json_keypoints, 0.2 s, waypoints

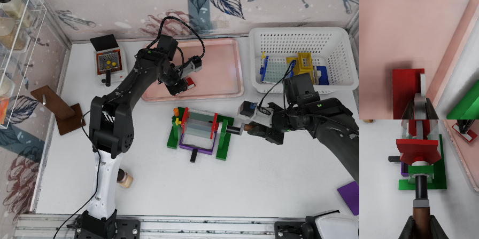R 280 -139 162, 14 60 -79, 97 -23 0, 21. L 493 74 50, 15 -37 -92, -88 -47 5, 14. Camera -11 7 905, 40 8 -91, 2 -100 -8
{"right": {"points": [263.6, -210.6, 256.9, 260.7, -134.4, 162.0, 300.3, -143.8, 161.9]}, "left": {"points": [475.3, 118.5, 159.7, 478.4, 66.3, 50.4, 508.0, 82.1, 48.8]}}

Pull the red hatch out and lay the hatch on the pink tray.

{"right": {"points": [263.6, -210.7, 256.8, 270.8, -136.8, 162.0, 290.2, -141.4, 162.0]}, "left": {"points": [487.6, 123.9, 153.7, 503.7, 77.1, 43.9, 521.0, 87.0, 44.0]}}
